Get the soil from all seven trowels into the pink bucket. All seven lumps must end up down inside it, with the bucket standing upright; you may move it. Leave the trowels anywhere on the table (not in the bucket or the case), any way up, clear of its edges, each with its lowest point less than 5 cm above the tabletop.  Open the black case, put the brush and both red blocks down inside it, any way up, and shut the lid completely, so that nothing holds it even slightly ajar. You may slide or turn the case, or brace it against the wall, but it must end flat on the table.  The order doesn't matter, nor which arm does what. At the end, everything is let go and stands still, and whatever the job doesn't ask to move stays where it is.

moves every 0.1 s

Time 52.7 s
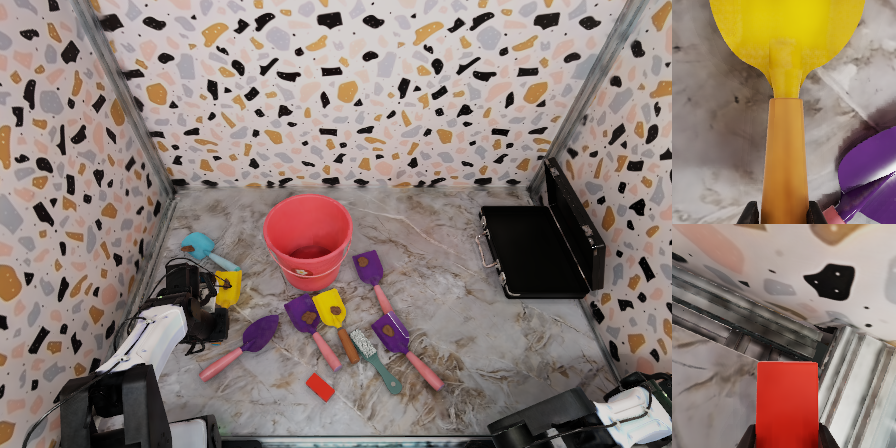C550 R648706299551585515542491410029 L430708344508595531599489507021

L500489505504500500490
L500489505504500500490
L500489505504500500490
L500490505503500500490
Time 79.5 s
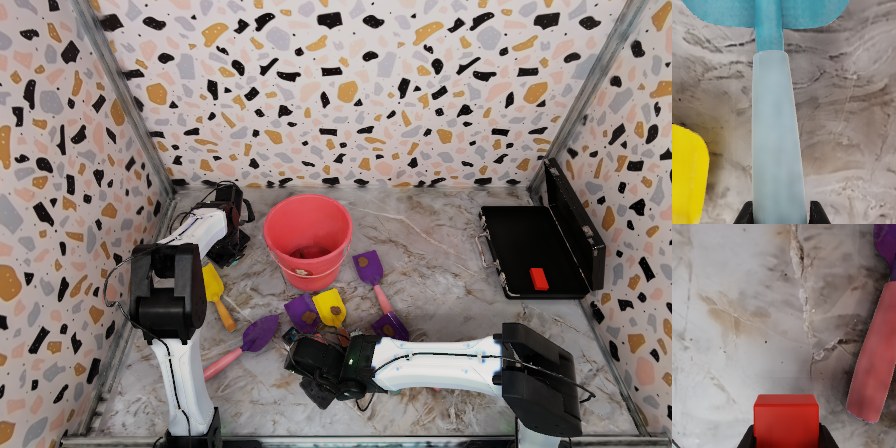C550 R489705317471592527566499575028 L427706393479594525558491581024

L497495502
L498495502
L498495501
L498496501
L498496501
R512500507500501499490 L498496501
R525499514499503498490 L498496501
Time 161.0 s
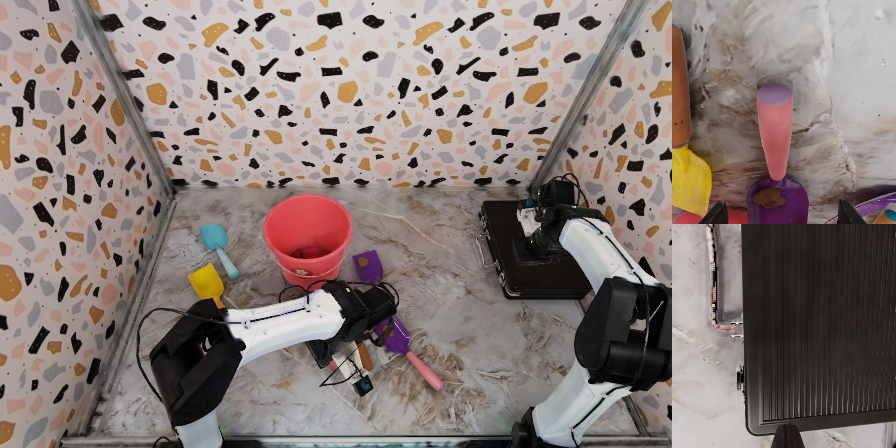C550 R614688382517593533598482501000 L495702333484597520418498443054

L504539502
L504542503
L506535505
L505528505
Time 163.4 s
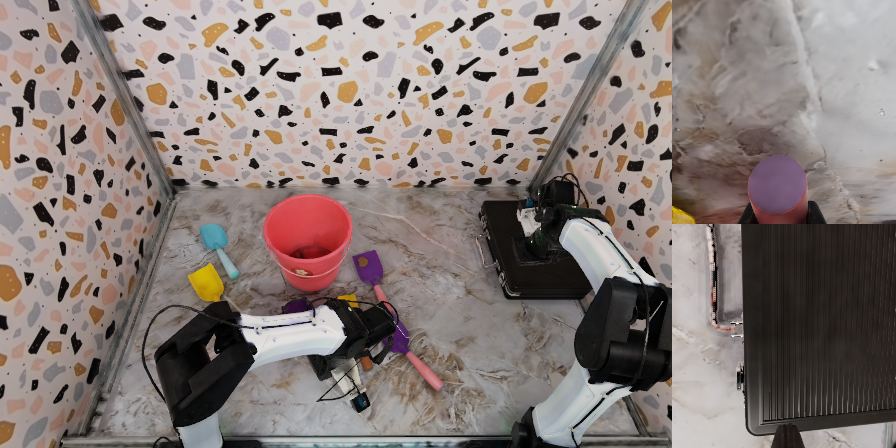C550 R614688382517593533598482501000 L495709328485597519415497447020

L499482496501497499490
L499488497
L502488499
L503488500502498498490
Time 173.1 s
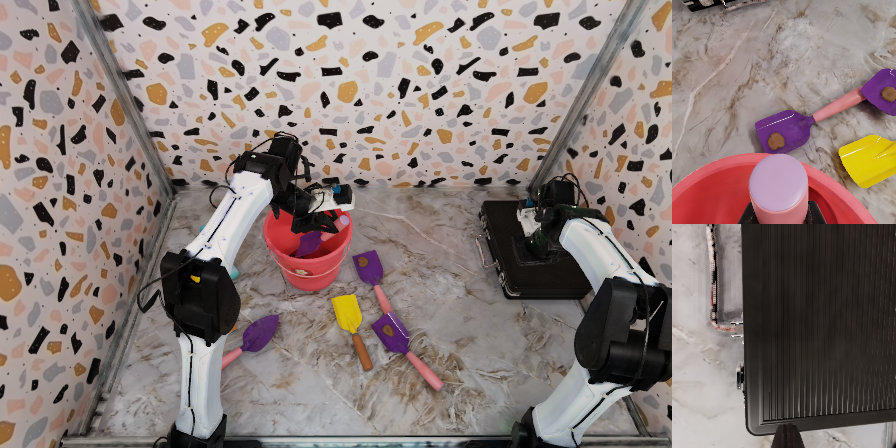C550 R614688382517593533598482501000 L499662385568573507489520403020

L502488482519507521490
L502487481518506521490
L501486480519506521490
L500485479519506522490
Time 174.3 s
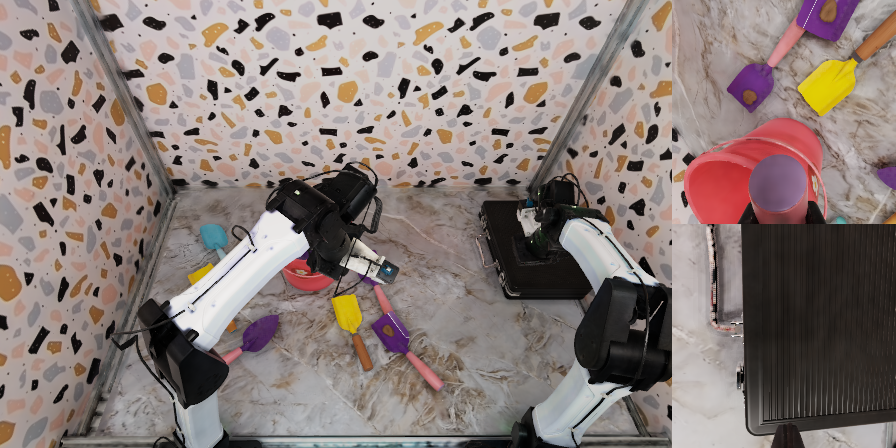C550 R614688382517593533598482501000 L504655355520593530452536420020

L502513477505499509490
L501516476505499509490
L500516480504498508490
L503519482504499507490
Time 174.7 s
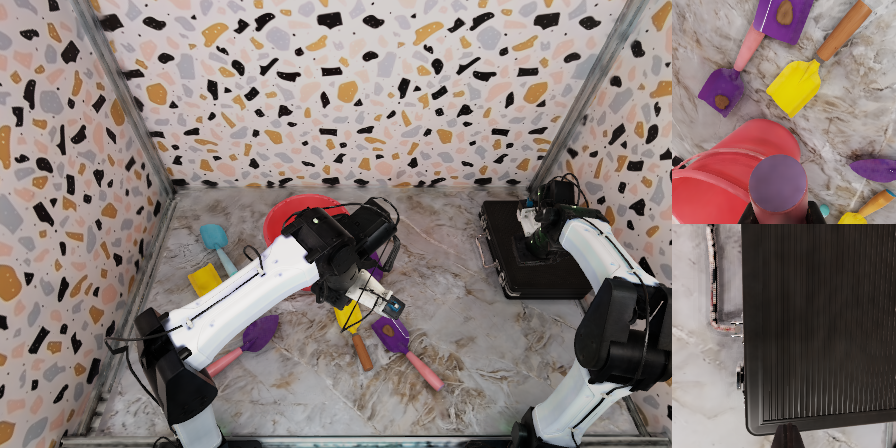C550 R614688382517593533598482501000 L504659345511595531447532422020

L504524481503500507490
L503523484502500506490
L505526485502501505490
L507529487502501504490
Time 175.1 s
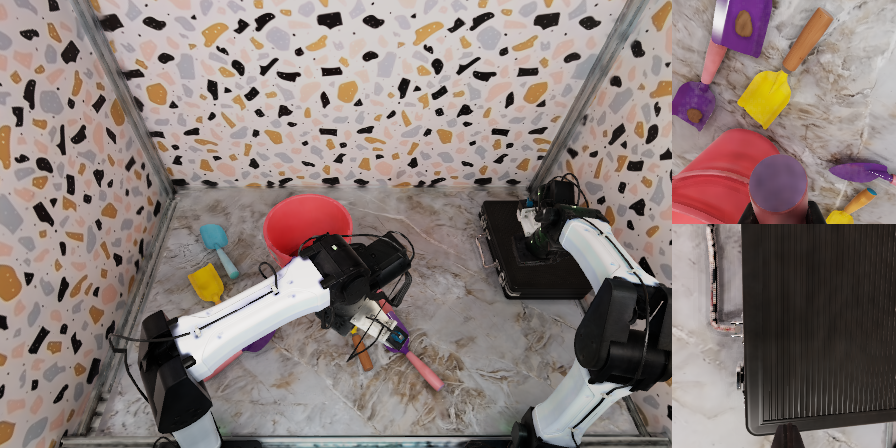C550 R614688382517593533598482501000 L505667337503596529442525423020

L506526491502501503490
L508530493501503503490
L509533495500504503490
L508534495500504504490
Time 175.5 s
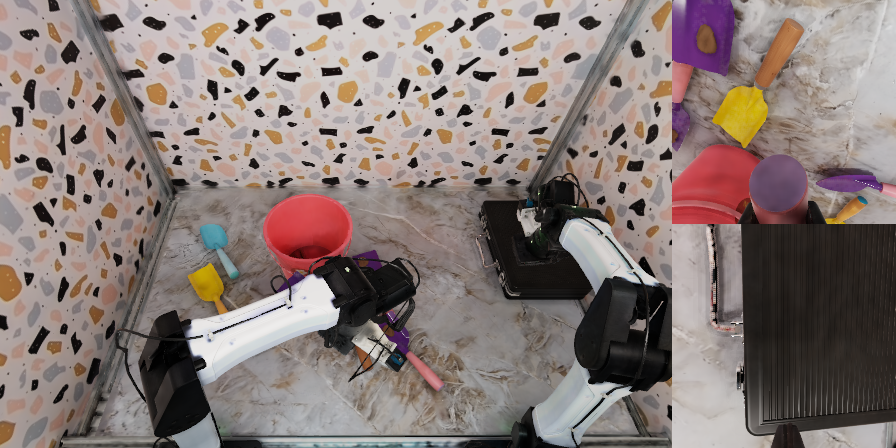C550 R614688382517593533598482501000 L504677331497596527437519424020

L510538496499505504490
L511544498498505504490
L510548499497506505490
L508552499497506505490
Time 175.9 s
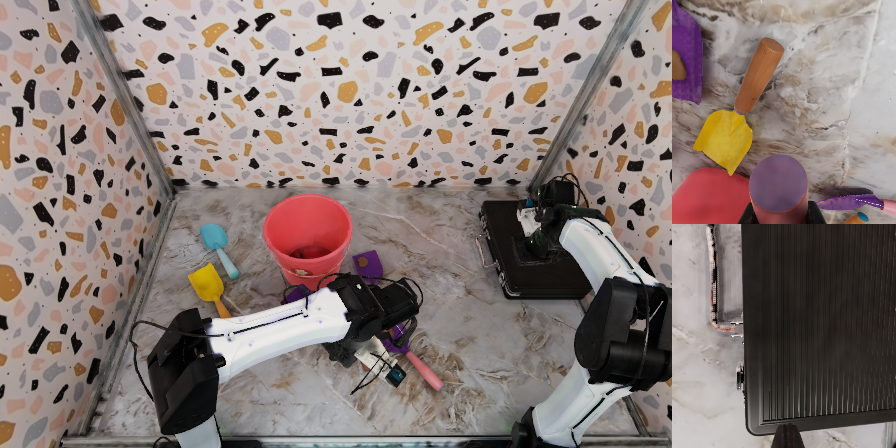C550 R614688382517593533598482501000 L505688329493597524434514426020

L508552499497506505490
L507552499497506505490
L505551499496506504490
L503548498496505504490
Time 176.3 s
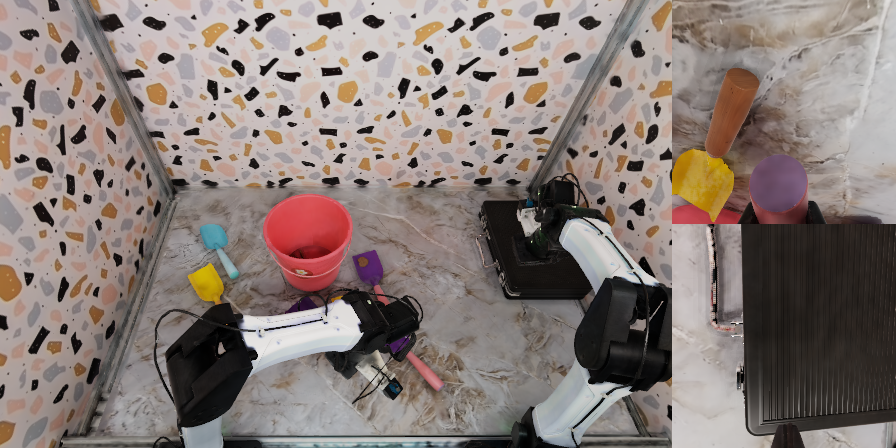C550 R614688382517593533598482501000 L505702328488597521431507428020

L502542498497504503490
L503533499498504502490
L500529498498503503490
L497526497497503504490
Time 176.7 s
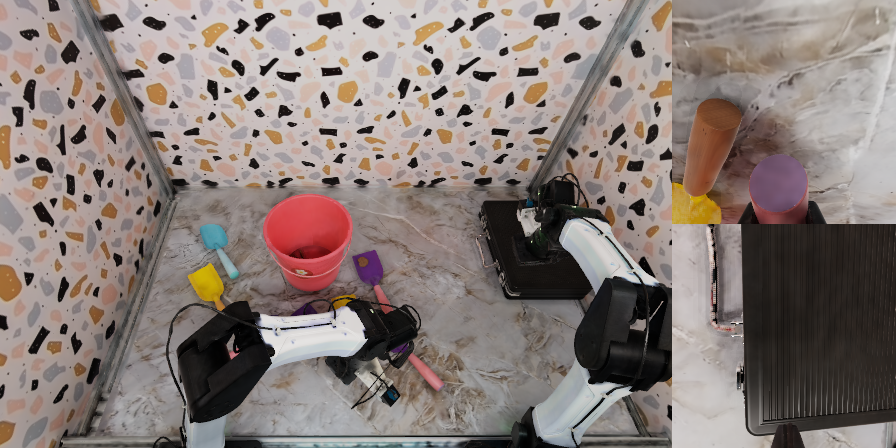C550 R614688382517593533598482501000 L505708327487597520430505429020

L495525496497503504490
L493524495497503505490
L493522496497503505490
L495520496497502504490
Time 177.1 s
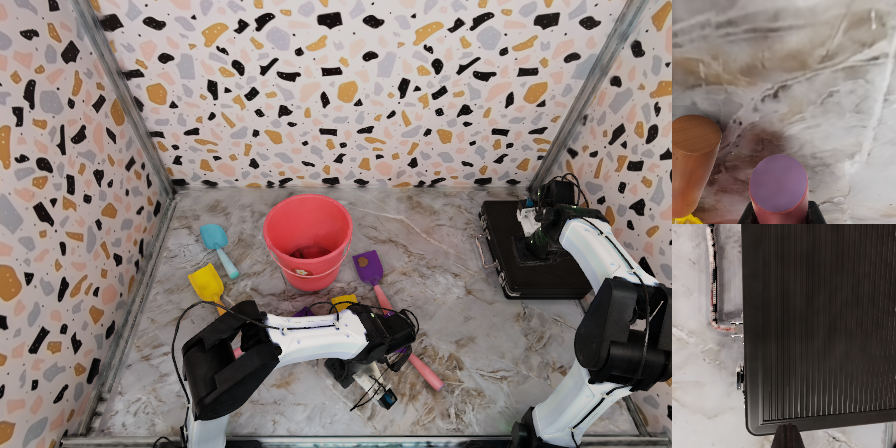C550 R614688382517593533598482501000 L504712327485597519429503429020

L496520497497502504490
L496519497498502503490
L497519497498502503490
L497519497498502503490
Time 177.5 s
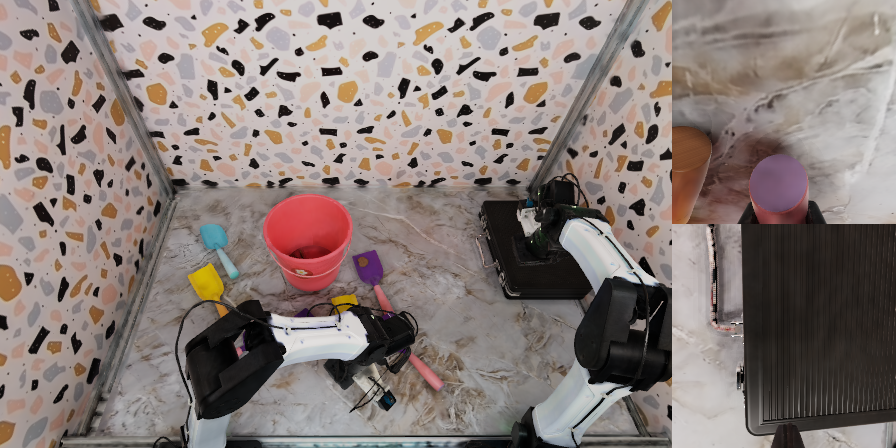C550 R614688382517593533598482501000 L504714327484597518429502429020

L497517498498502503490
L497516498498502503490
L496514497498502503521
L496514497498502503521
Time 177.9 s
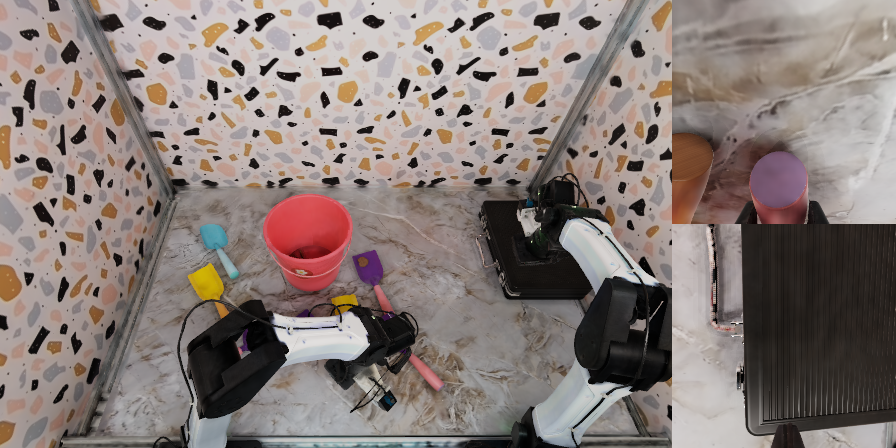C550 R614688382517593533598482501000 L504715327484597518429502429031

L496514497498502503517
L496514497498502503500
L495514497498502503500
L495514497498502503500
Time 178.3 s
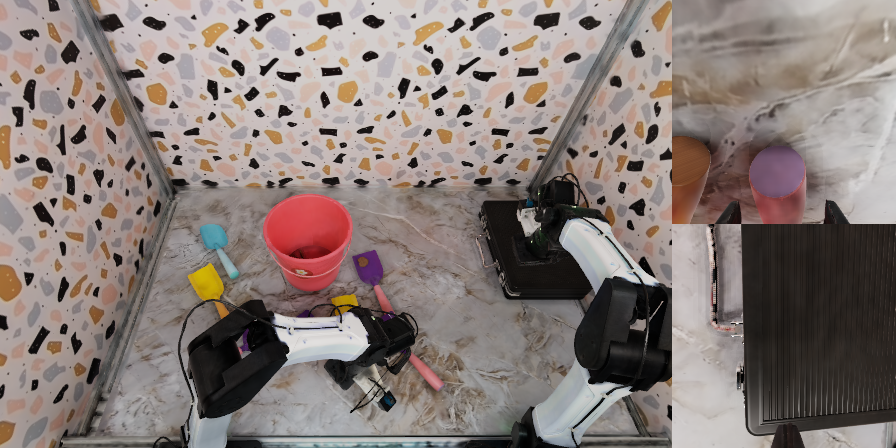C550 R614688382517593533598482501000 L504716327484597518429501430039

L496512497498502503500
L498509498498502502500
L498509498
L498508498
L498509498
L498508498
L498509498
L498509498
L498508498
L498509498
L498509498
L498508498
L498508498
L498508498
L498508498
L498508498
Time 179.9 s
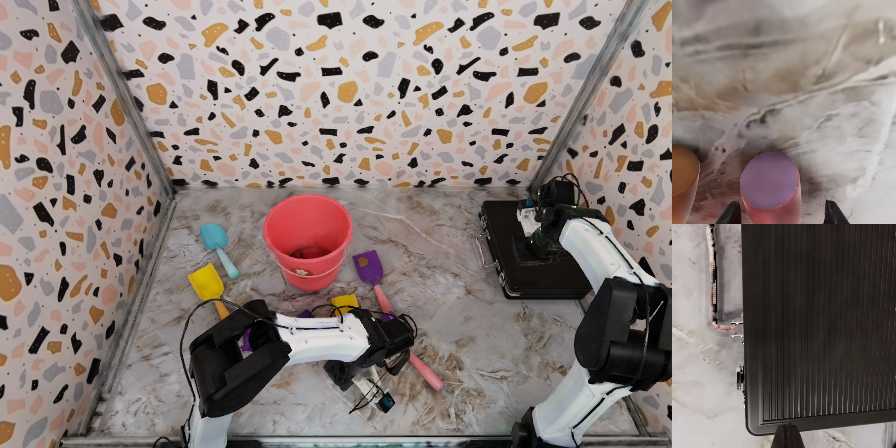C550 R614688382517593533598482501000 L503717326483597518428500430039

L498507498
L499505499
L499503499
hold
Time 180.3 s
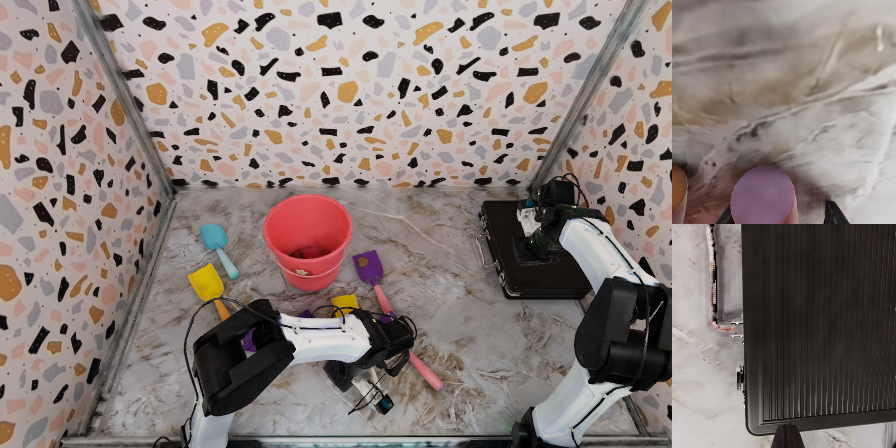C550 R614688382517593533598482501000 L503718326482597517428499431039

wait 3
L496494497499500502500
L493487495498500504500
L493478494498499504500
L496470494498499503500
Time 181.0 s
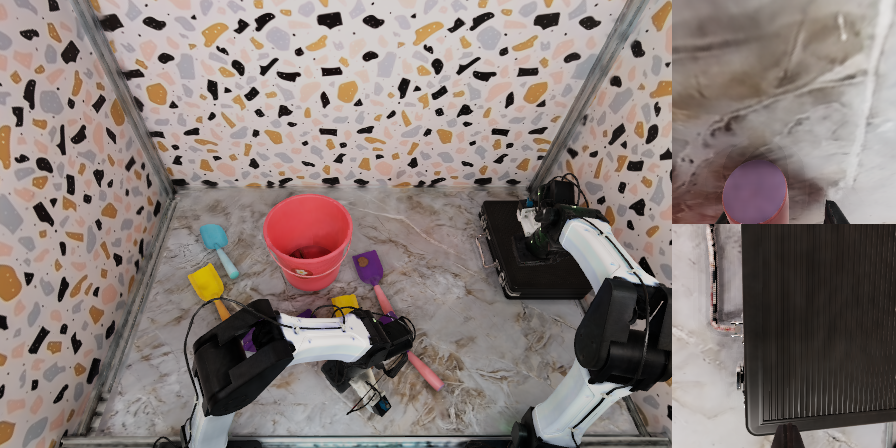C550 R614688382517593533598482501000 L501717325478596515428494431039

L505465495
L510462496500500498500
L518464497501500496509
L523467497501499495509
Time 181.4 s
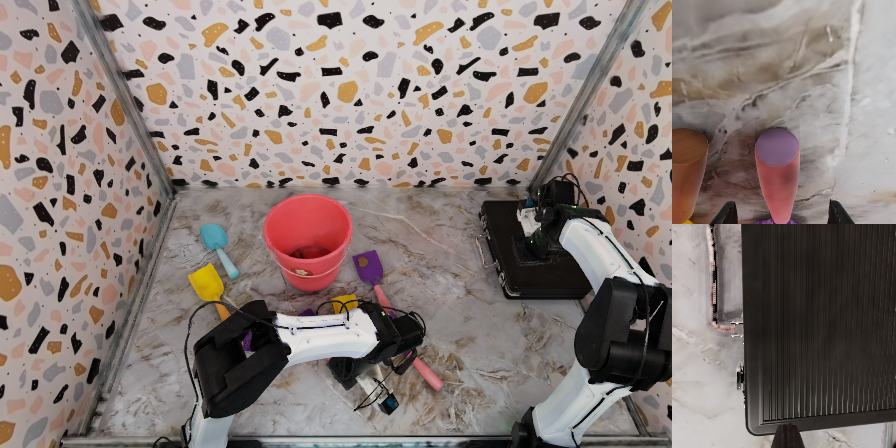C550 R614688382517593533598482501000 L505709324479597515426494433046

L531472497500499494510
L534479496499500495506
L537487495498500497505
L538493494497501499500
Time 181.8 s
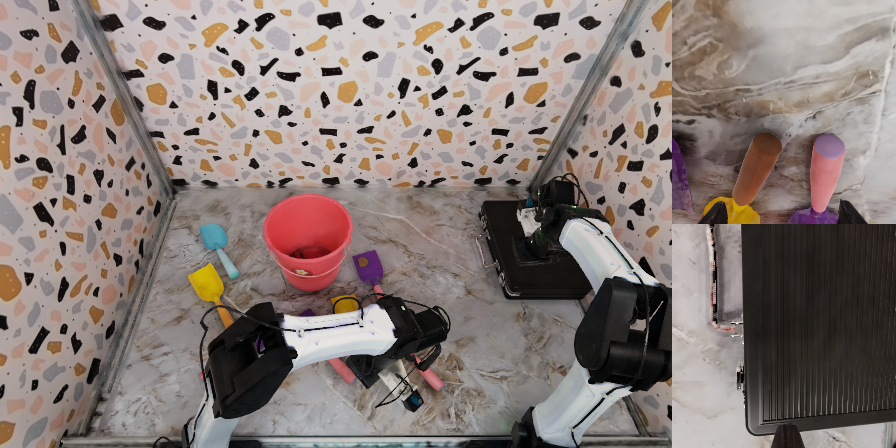C550 R614688382517593533598482501000 L518704324486598515424499435055

L526494495
L527492495498499499500
L529491495498500499500
L525491497
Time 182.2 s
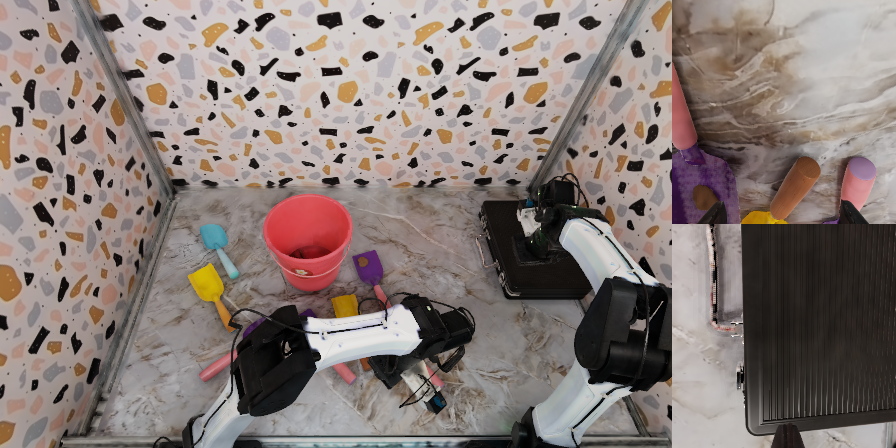C550 R614688382517593533598482501000 L529703323489598514422500437055

L527493495499500499500
L525492493498500500500
L523492496
L521494497499499498500
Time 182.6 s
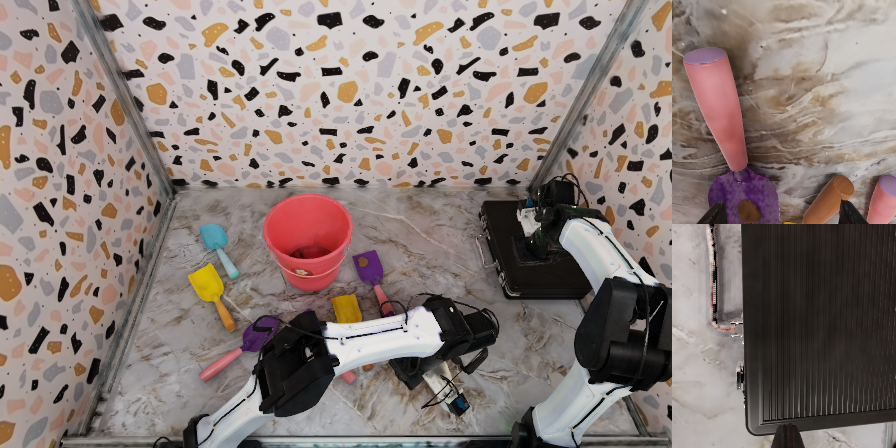C550 R614688382517593533598482501000 L539702322492599514420502439055

L516495498500499498500
L519494499501499497500
L518495501501498496500
L515495501501498497500
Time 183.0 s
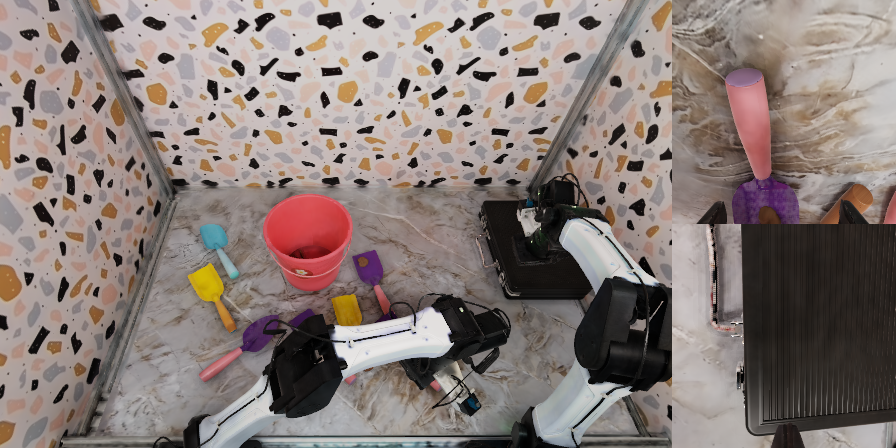C550 R614688382517593533598482501000 L544702322494599514420504440055

L512496500501498497500
L511496500500498497500
L510496500
L511495500501498497500
